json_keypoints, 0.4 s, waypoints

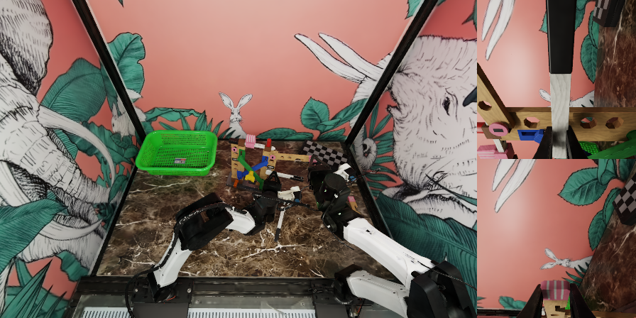R 372 -223 282, 100 -2 -6, -7 -20 -98, 26. L 383 -93 175, 97 -25 -1, -1 0 -100, 13. Camera -122 54 879, 64 0 -77, 1 -100 1
{"right": {"points": [252.5, -220.5, 289.4, 373.8, -218.4, 304.2, 370.6, -227.6, 259.2]}, "left": {"points": [266.7, -63.2, 176.1, 382.9, -92.6, 158.8, 383.1, -92.6, 192.0]}}

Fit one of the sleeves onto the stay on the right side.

{"right": {"points": [252.5, -220.5, 289.5, 372.9, -221.0, 291.5, 371.5, -225.0, 272.0]}, "left": {"points": [273.9, -67.2, 175.2, 390.3, -96.7, 165.1, 390.3, -96.7, 185.1]}}
